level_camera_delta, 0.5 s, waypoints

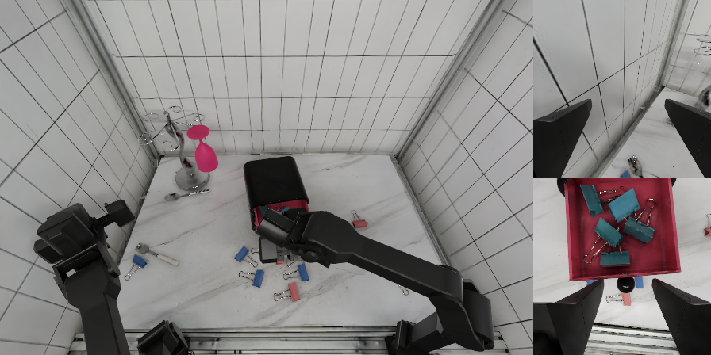R 72 593 254, -4 92 40, 100 0 9, 56. L -456 520 305, -59 31 74, 78 0 62, 86. Camera 802, 0 77 64, 100 0 0

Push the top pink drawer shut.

R501507484500491500502 L500500500500500500500
